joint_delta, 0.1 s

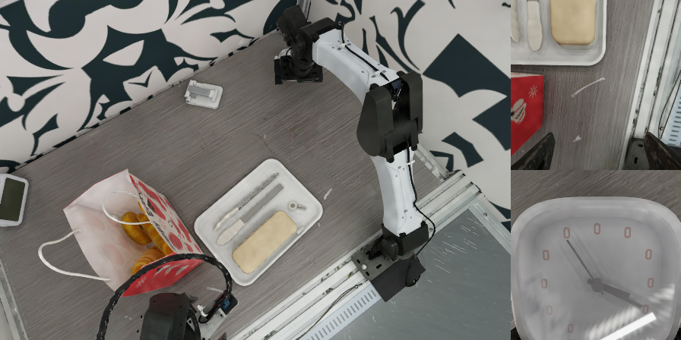R joints -6 137 122 -58 7 23, 530 -384 57, 26 -16 -95, -51 -86 1, 85. L joints -44 59 49 -65 12 35, 120 144 133, 5 -33 -94, -99 -16 1, 86. Camera 157 0 756, 27 -17 -95, -55 -83 0

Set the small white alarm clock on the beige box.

R530366353526493477459 L500500500500500500501
